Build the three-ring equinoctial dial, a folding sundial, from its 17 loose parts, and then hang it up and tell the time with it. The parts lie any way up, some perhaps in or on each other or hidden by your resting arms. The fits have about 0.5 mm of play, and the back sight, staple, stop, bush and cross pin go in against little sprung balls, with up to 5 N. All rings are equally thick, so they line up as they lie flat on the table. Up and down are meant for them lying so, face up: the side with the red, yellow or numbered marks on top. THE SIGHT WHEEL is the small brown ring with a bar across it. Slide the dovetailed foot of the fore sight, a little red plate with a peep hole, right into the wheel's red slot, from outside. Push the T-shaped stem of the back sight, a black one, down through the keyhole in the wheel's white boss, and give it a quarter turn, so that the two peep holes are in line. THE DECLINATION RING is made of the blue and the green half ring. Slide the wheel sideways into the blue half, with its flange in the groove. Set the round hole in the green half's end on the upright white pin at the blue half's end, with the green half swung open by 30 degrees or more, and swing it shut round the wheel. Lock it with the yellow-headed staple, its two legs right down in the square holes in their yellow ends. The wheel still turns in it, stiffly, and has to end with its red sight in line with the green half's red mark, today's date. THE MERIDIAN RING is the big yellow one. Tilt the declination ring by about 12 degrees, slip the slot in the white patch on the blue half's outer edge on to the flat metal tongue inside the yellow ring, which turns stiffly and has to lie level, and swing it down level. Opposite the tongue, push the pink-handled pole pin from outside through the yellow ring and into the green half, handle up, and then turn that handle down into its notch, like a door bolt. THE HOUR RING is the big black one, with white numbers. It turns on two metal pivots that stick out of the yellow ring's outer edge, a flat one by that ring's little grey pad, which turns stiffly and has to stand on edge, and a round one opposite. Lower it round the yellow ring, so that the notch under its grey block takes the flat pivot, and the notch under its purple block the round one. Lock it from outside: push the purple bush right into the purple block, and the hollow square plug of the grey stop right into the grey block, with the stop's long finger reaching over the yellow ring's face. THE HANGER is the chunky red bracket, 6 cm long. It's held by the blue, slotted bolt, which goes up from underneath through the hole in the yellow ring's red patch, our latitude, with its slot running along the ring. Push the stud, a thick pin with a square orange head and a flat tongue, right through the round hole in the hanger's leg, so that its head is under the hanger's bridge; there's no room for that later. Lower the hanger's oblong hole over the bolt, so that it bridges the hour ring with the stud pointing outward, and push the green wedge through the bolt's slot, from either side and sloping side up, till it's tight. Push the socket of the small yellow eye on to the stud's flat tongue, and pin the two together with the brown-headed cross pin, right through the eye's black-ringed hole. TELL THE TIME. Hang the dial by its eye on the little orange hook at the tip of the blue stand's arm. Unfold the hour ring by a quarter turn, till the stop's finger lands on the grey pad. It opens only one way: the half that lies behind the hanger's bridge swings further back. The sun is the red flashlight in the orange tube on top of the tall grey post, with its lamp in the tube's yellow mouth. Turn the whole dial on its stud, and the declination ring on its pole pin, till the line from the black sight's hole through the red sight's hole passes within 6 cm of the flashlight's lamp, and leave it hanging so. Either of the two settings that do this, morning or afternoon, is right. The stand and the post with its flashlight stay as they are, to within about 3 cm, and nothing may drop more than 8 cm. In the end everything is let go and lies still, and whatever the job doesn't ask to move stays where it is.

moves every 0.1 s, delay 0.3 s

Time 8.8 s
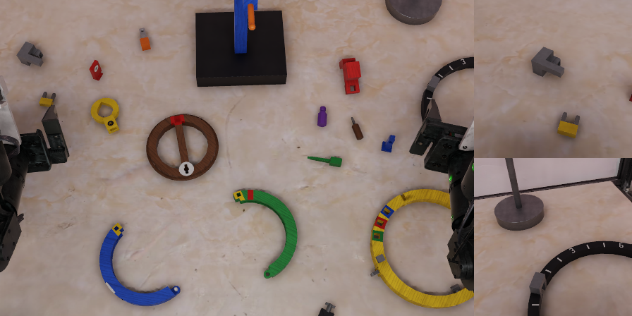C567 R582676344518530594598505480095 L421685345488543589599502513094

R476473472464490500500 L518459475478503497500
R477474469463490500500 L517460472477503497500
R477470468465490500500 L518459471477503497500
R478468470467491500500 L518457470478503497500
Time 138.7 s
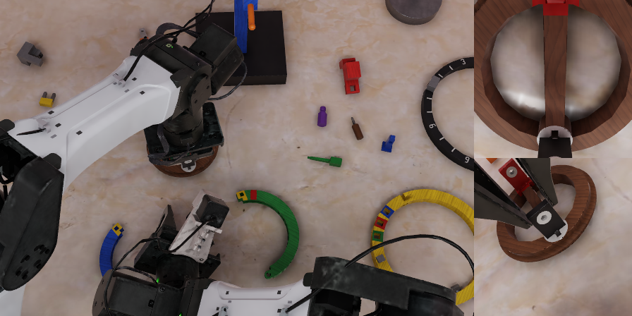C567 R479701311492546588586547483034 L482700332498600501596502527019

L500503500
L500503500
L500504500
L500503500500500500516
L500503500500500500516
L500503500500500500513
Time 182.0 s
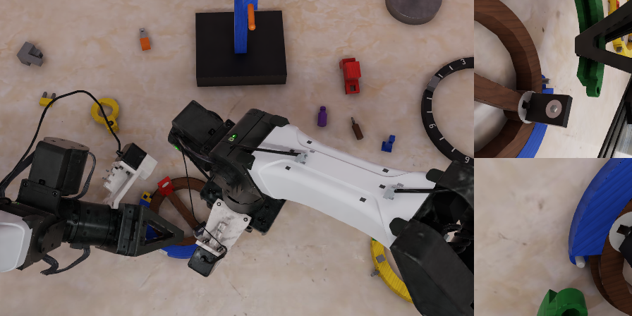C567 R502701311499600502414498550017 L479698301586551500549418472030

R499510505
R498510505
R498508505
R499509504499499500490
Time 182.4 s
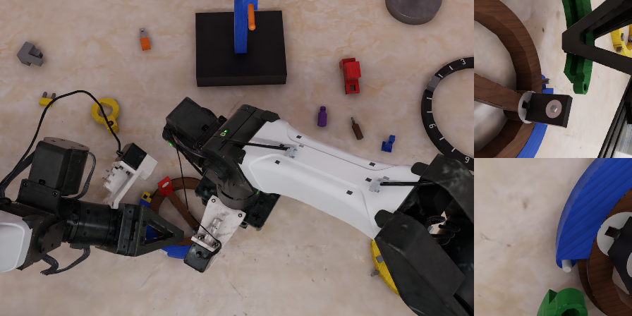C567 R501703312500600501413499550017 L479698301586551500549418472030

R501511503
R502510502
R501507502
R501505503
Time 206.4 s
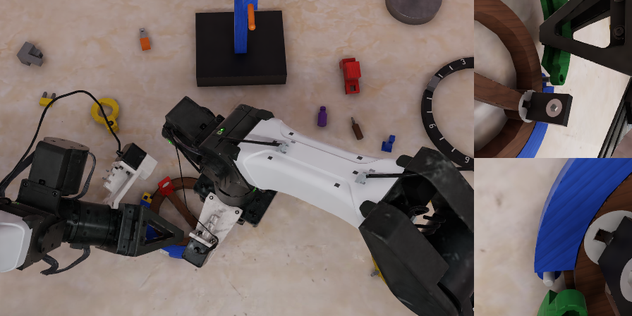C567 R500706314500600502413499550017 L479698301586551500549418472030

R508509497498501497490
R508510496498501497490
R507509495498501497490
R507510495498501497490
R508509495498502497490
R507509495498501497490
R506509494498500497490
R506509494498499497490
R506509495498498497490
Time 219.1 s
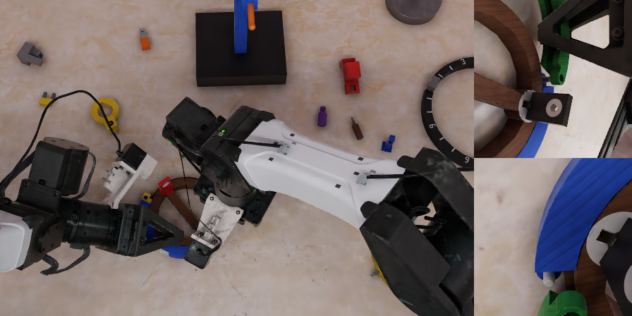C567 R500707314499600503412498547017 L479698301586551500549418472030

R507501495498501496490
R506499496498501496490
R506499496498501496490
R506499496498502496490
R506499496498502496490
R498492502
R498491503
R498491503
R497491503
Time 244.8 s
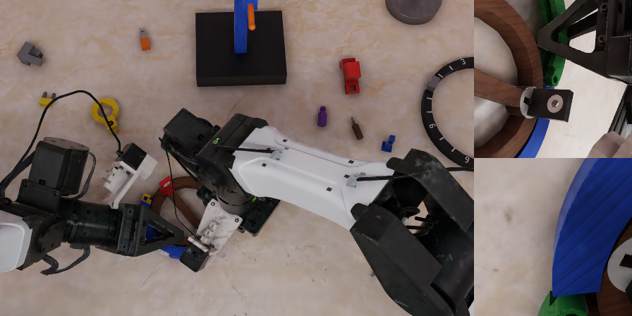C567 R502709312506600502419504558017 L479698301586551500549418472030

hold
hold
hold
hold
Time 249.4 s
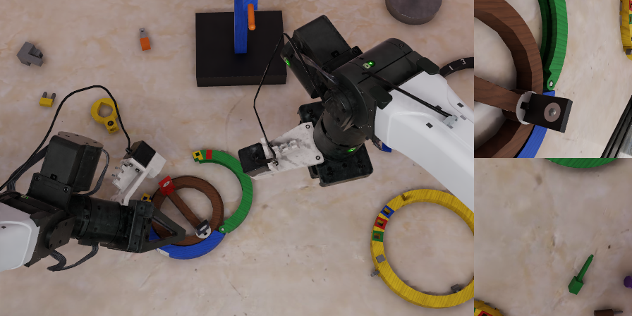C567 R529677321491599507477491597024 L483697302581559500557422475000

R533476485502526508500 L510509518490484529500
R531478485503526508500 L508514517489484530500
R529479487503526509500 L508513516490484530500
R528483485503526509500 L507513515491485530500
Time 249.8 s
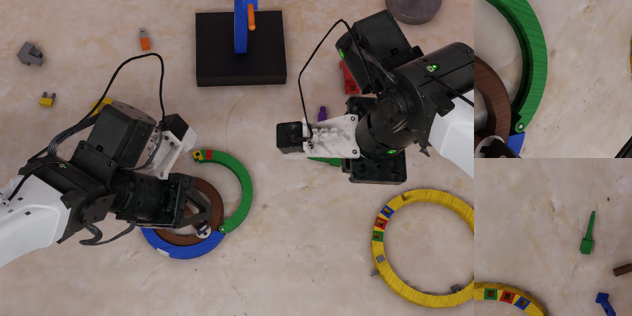C567 R539673319488599510504490599024 L492691308567574504573435481000

R527485486504526509500 L506514514492485531500
R525487485505525509500 L505516513492485531500
R523488486505525509500 L504517513492485531500
R522491486505525509500 L504519513492486531500
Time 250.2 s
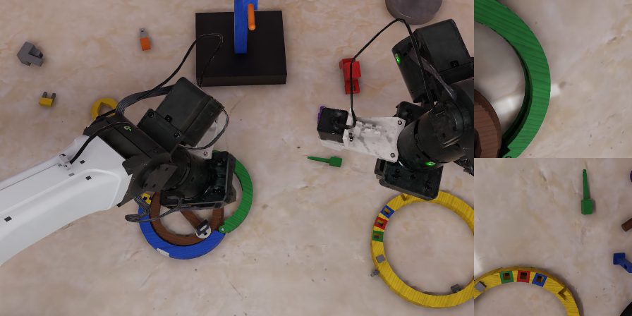C567 R549671316485598514530491595024 L500693314546588504588454493000

R521493487505526510500 L504521513493486531500
R521496486506526510500 L503526511494488527500
R520497487507526510500 L501530508495490525500
R518500487507525509500 L492530502496492519500
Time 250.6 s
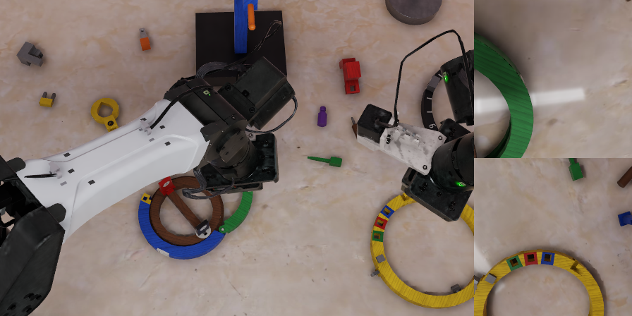C567 R557671312483597519554493584024 L509696321524597503597476504000

R517503489507525509500 L487529499497494515500
R515506490507523509500 L483524496498496511500
R512507492507520508500 L485521497499497509500
R509505494507516506500 L486522497499497508500
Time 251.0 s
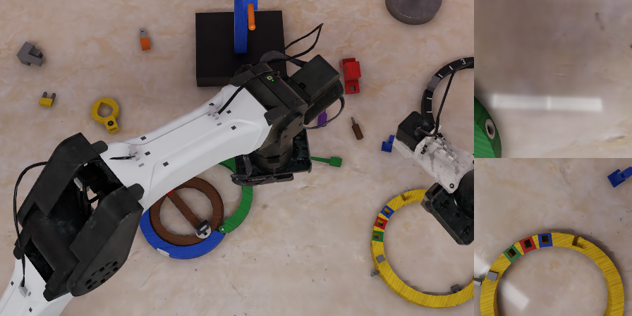C567 R564675307482595526574496567024 L515703325509600501599491511000

R505498498506511504500 L487520498499498507500
R504497499506509504500 L485517499499497507500
R504496499506508503500 L483515499499496507500
R505498497506507503500 L483513498499496507500
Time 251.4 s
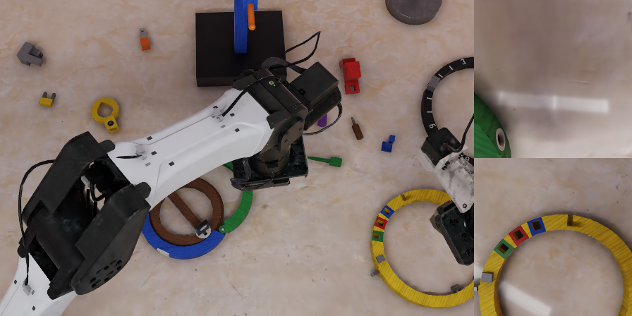C567 R568680303482593531585500552024 L513706325506600500599494513000

R503495498505505502500 L484511499499495506500
R501492500505503501500 L485508502500495506500
R500491501505502501500 L486506503500494505500
R500491500505501501500 L485505504500493505500
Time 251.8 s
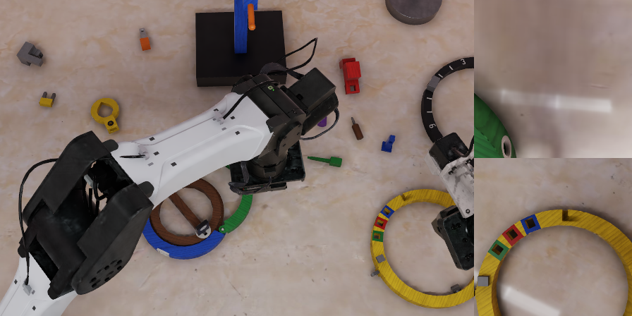C567 R569683302482593533589502545024 L512709323504600499599496513000

R500491500505501501500 L484506504500492505500
R500491500505501500500 L484505504500492505500
R501493499504501500500 L484505503500492505500
R501496499 L485504503500492505500
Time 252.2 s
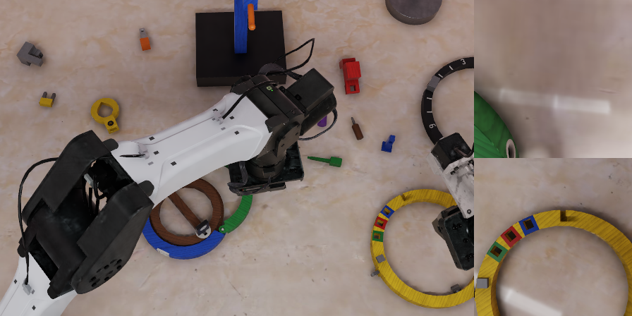C567 R569682302481592534590502544024 L512709324504600499599496516000

L485503503500492505500
L485502503501492505500
L485502503501492505500
L485502503501492505500
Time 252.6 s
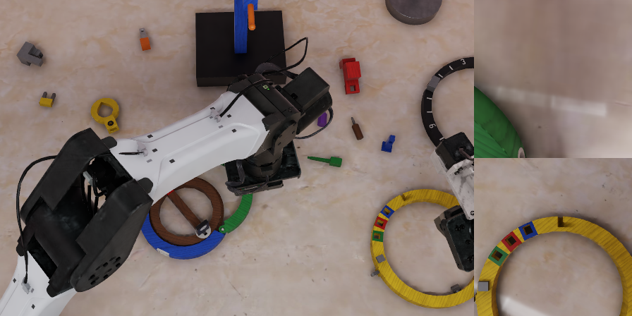C567 R569680303481591538590500544024 L510710324504600499598497521000

L486500504501494505500
L486500504501495504500
L487500504501496504500
L487500503501496504500
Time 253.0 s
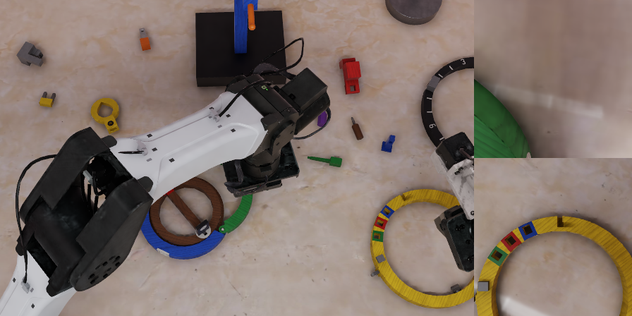C567 R569680303481591538590500544024 L510710324503600498597497525000

L488499503501497504500
L488499502501497505500
L490498502501497504500
L491498500500498503500
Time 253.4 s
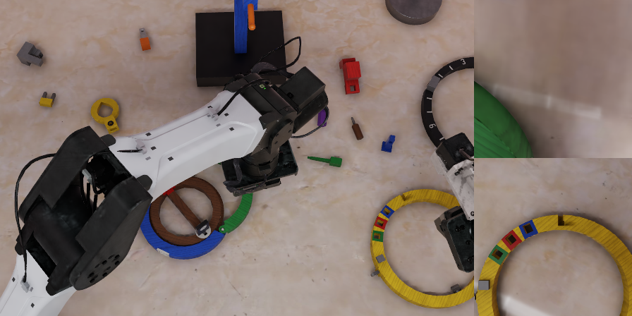C567 R569680302481591538590500544024 L509711325503600499596497527000

L494498499
L495498499
L497498499
L499498499
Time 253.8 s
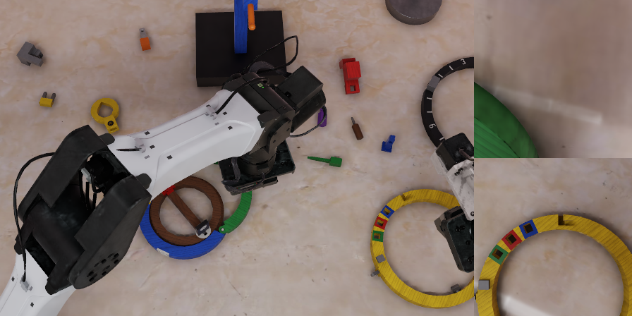C567 R569680302481591538590500544024 L508711326501600500596499529000

L501498499
L502498499
L502498500
L502499500
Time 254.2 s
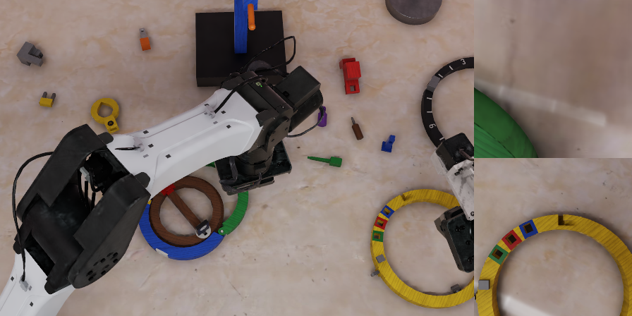C567 R569680302481591538590500544024 L506711326499600499596501530000

L502499500
L502500500
L502500500
hold
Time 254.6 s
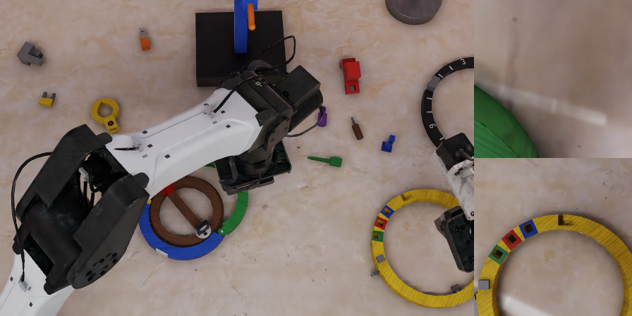C567 R569680302481591538590500544024 L506710325499600499595501530000

hold
L501500501500499500500
L500500501500498500500
L499500501500497500500
L498500502500496500500
L497500502500495500500
L496500503500494500500
L496500503500494500500
L496500503500494500500
L496500503500494500500
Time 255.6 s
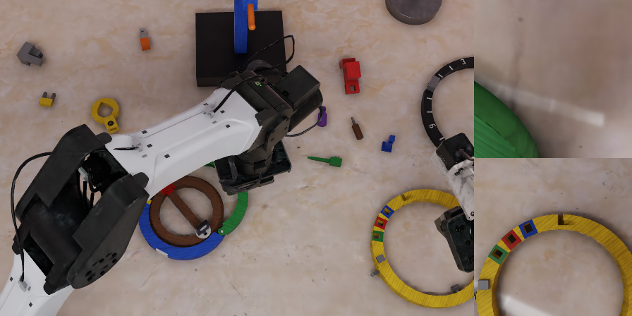C567 R569680302481591538590500544024 L506710326499600499595501532000

L496501502500494500500
L495500502500494499500
L495500502500494499500
L496500503501494499500
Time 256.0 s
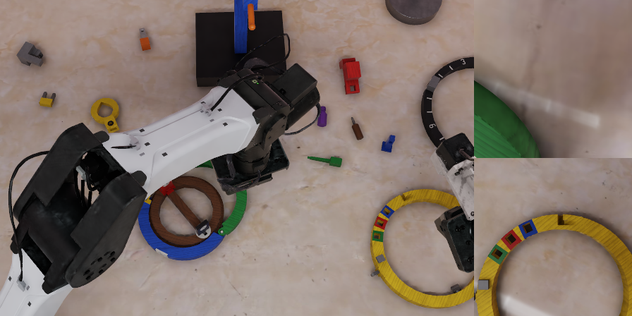C567 R570680302482591538590500544024 L505710326499600499593501537000

L497500504501494499500
L498501503500494500500
L497501503500494500500
L497501503500494500500
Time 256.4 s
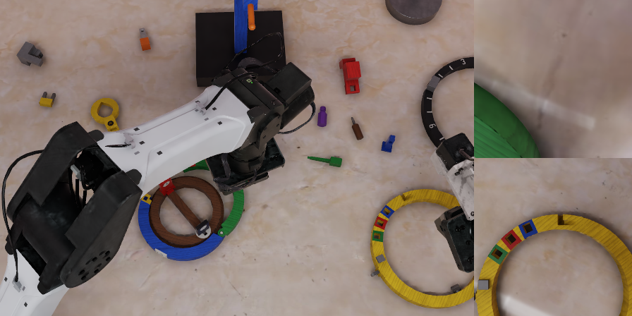C567 R570680302482591538590500544024 L503710326499600499591501541000

L496501503500494500500
L496501503500494500500
L495501503500494500500
L496500503500494500500
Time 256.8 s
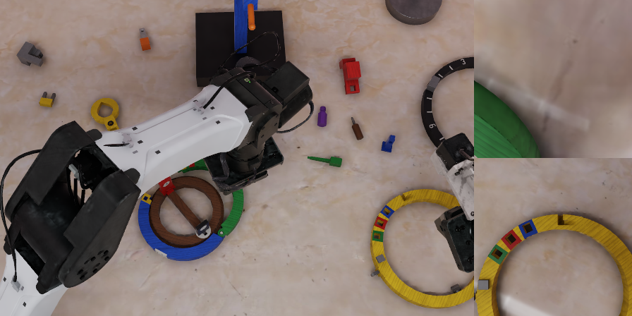C567 R570680302482591538590500544024 L503710327499600499589501545000

L496500502500494500500
L496500502500494500500
L495500502500494500500
L495500502500494500500
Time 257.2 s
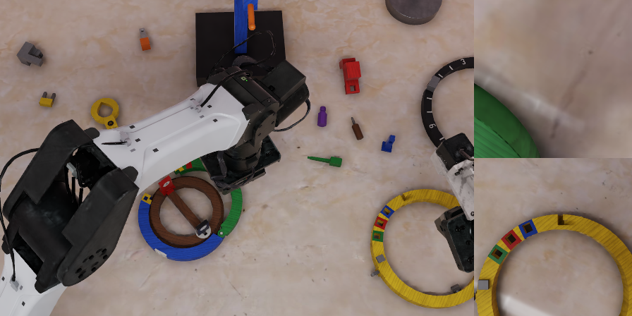C567 R570680302482591538590500544024 L502710327499600499587501549000

L495501502500494500500
L496501502500494500500
L496501502500494500500
L496501502500494499500
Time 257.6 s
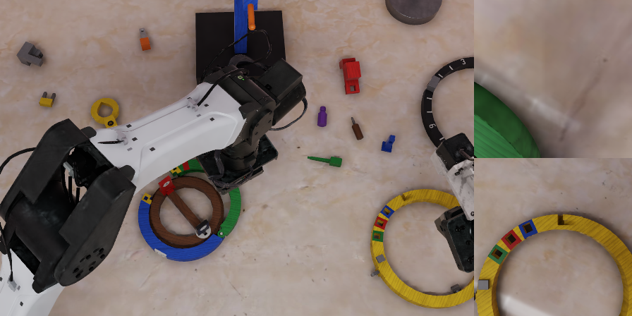C567 R570680302482591538590500544024 L501710327499600499585501553000

L495501502500494499500
L495501502500494500500
L497500502500494500500
L497501502500494500500
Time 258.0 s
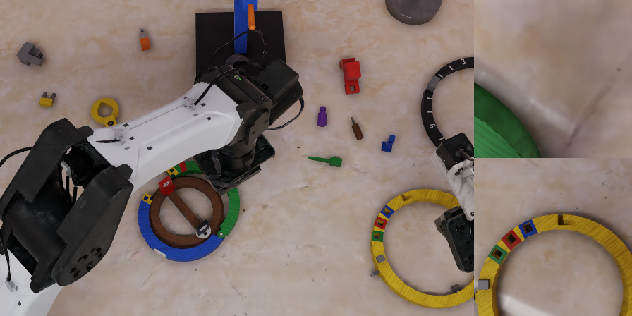C567 R570680302482591538590500544024 L500710327499600499582501557000

L496501501500494500500
L496501501500494500500
L495500502500494500500
L496500502500494500500
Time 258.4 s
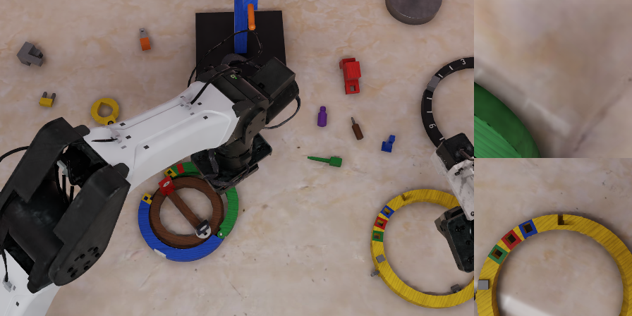C567 R570680302482591538590500544024 L499710328499600499579501561000

L495501502500494500500
L495501501500494500500
L495501501500494500500
L496501501500494500500
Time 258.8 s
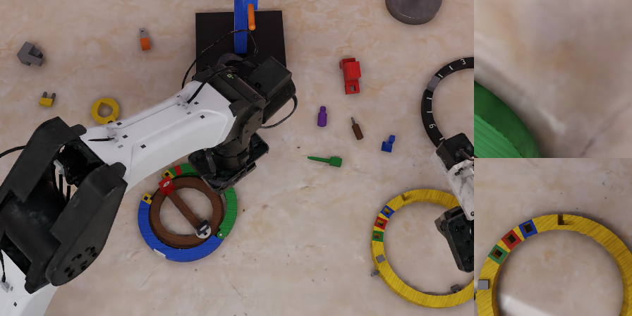C567 R570680302482591538590500544024 L498710328499600499577501564000

L496501502500494500500
L496501501500494500500
L495501501500494500500
L495501501500494500500
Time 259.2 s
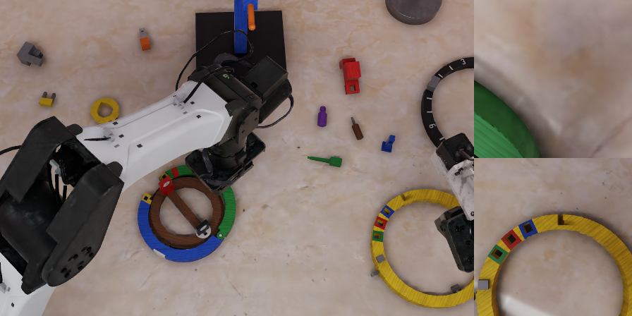C567 R570680302482591538590500544024 L497710328499600499573501568000

L495501501500494500500
L495501501500494500500
L495501501500494500500
L495501501500494500500
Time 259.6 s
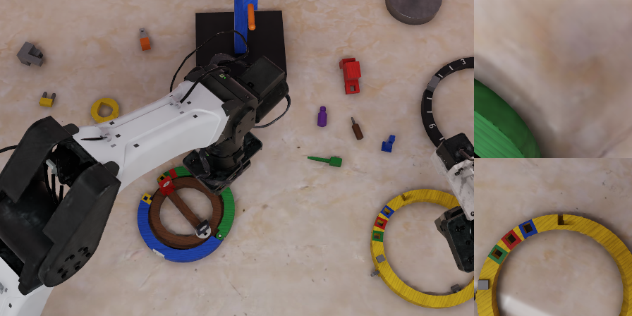C567 R570680302482591538590500544024 L496710328499600499570501571000

L496501501500494500500
L495502499500494500500
L495502497499495500500
L495502496499496500500
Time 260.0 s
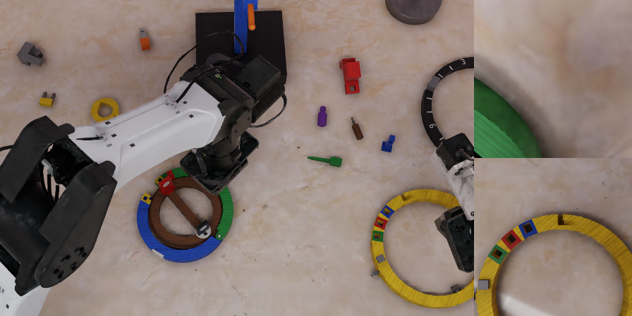C567 R570680302482591538590500544024 L495710328500600500567500574000

L497501495
L498501496
L499502497
L500502498
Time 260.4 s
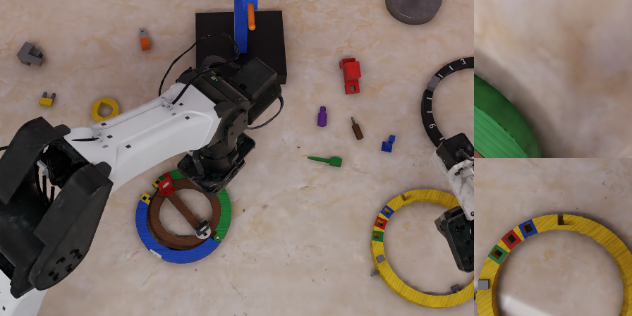C567 R570680302482591538590500544024 L494710327500600500564500577000

L500502498
L500502498
L500502498
L500502498
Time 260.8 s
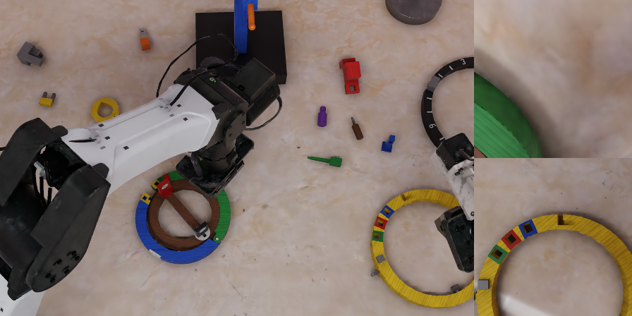C567 R570680302482591538590500544024 L493710327500600500563500577000

L500502498
L500502498
L499502498
L499502498
L499502498
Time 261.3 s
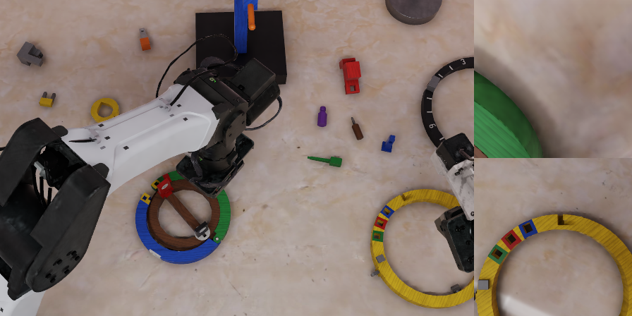C567 R570680302482591538590500544024 L493710327500600500563500578000

L499502498
L498492498499501501500
L497481499
L497470496503504502500
L498460495508506502500
L496461487514510503500
L493469479518514506500
L491481473519517508500
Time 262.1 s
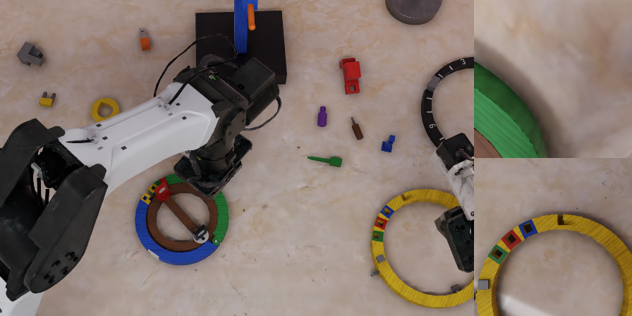C567 R570680302482591538590500543024 L492707325499600499563502578000

L492485477521518508500
L493485483523517507500
L494482485524517506500
L495481486524516505500
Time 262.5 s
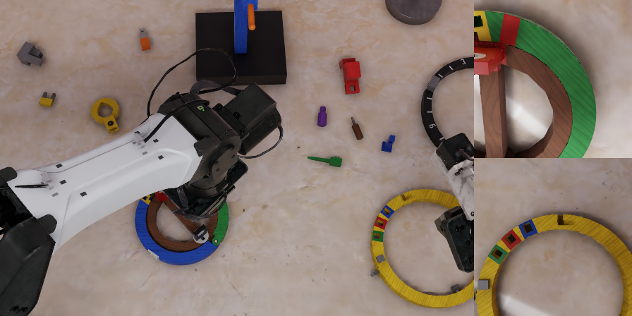C567 R570680302482591538590500543024 L490698316496600509571497571000

L496482488522515505500
L498485495519511504500
L499487498517509503500
L499489499515508503500
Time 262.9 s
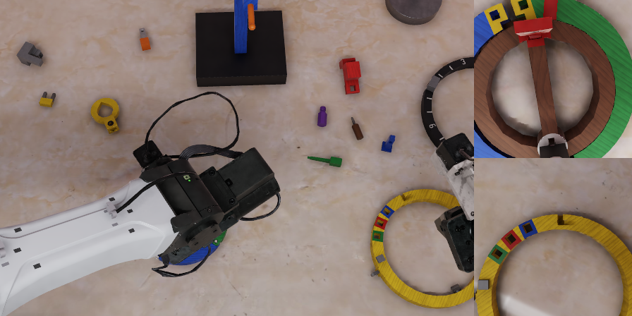C567 R570680302482591538590500543024 L485695304493596528584490554000

L499489498513508502500
L501489500512507502500
L502490501511506501500
L503491503510505501500
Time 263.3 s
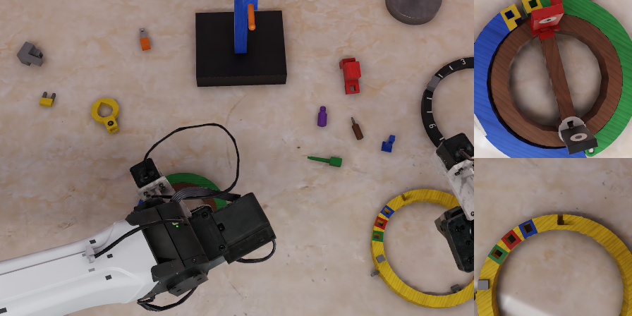C567 R570680302482591538590500543024 L483693299493592539589488545000

L502492502509505501500
L502491502509505501500
L502491500509505501500
L503492501508504501500
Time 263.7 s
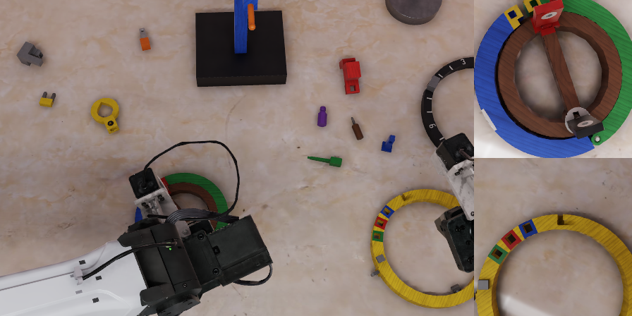C567 R570680302482591538590500543024 L483692297494589544591487540000

L503493504507503500500
L502493506506502500500
L502494507506501500500
L503493507506501500500
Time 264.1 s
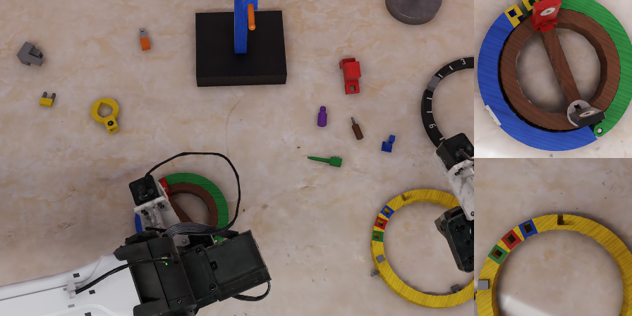C567 R570680302482591538590500543024 L482691295495588548592486536000

L503494507506501500500
L504495505505502499500
L503496504503502499500
L502497502
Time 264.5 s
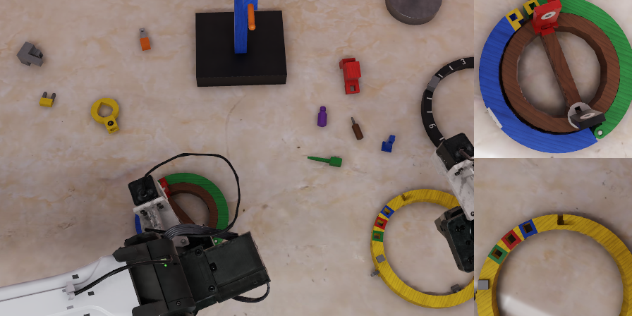C567 R570680302482591538590500543024 L482691296494587549593486535000

hold
hold
hold
L503505508497496501500
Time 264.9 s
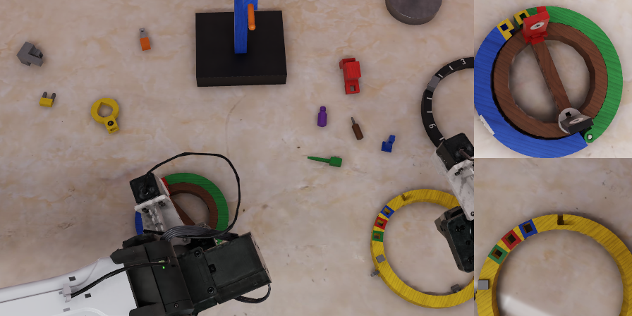C567 R570680302482591538590500543024 L483689297496585552593484533000

L505509516494493502500
L512514527491489502500
L515517534488486502500
L514517530487487501500
L514518528487487501500
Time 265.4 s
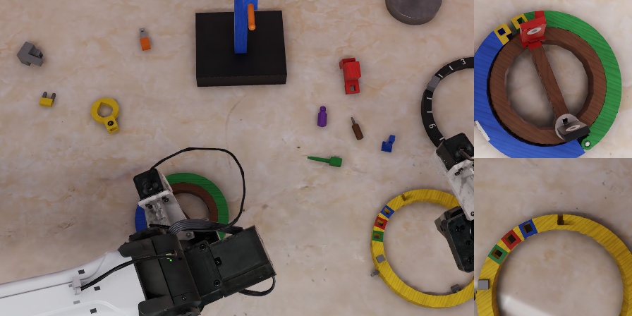C567 R570680302482591538590500543024 L484690300493585551592486536000

L514518528486487501500
L515519529486486501500
L514523529487486500500
L511524524488487500500
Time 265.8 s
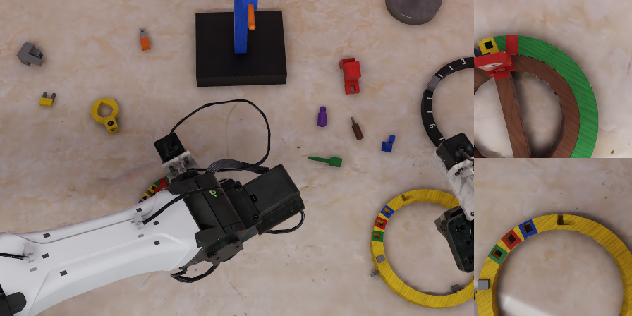C567 R570680302482591538590500543024 L490694312485589543587491549000

L507523517489489500500
L503524507490492500500
L500526500492494500500
L498522496493495500500
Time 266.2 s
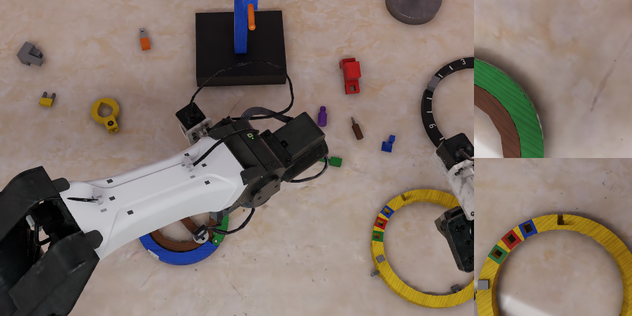C567 R570680302482591538590500543024 L495698323481591536581494558000

L499523497494496500500
L499523498495496500500
L499522498495496500500
L495521495495496500500
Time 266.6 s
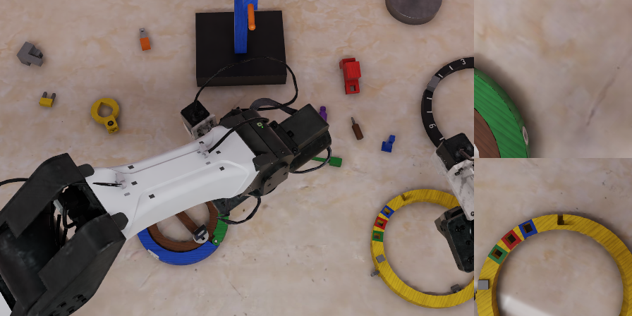C567 R570680302482591538590500543024 L497703325479593531579498561000

L493518493495495500500
L491517492495495500500
L493513494496494499500
L494510496496493499500
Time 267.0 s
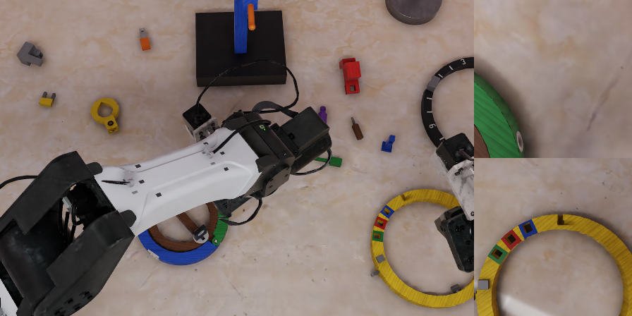C567 R570680302482591538590500543024 L497706325478593530579498561000

L494508495496493498500
L494507493496494498500
L494507491496495499500
L495505492496496498500
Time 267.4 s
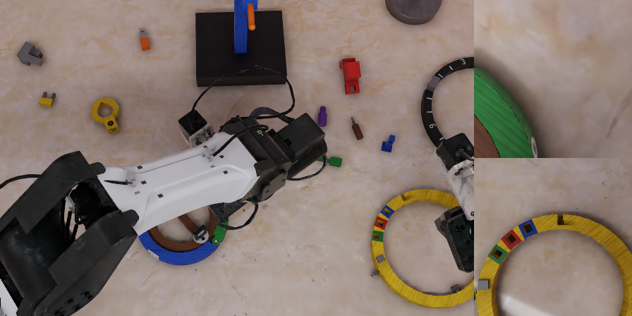C567 R570680302482591538590500543024 L495708324477593529578500563000

L497503494497496498500
L497502494497496498500
L498500494497496498500
L498500494497497498500
